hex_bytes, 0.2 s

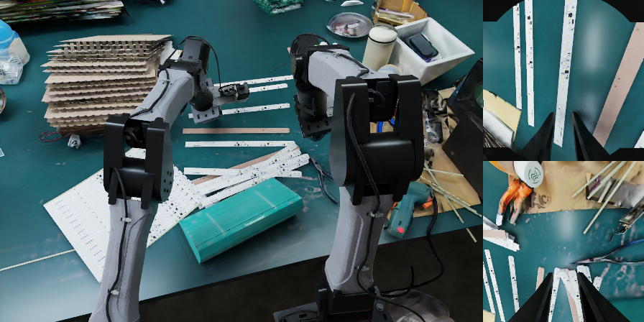R 167 639 551, 22 95 21, 17 17 -97, 36. L -78 694 667, 23 87 43, 22 38 -90, 28. Camera 717, -1 81 59, 100 1 0

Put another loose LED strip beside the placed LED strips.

8008008008017F78019CE9427DF6878429C6548B05
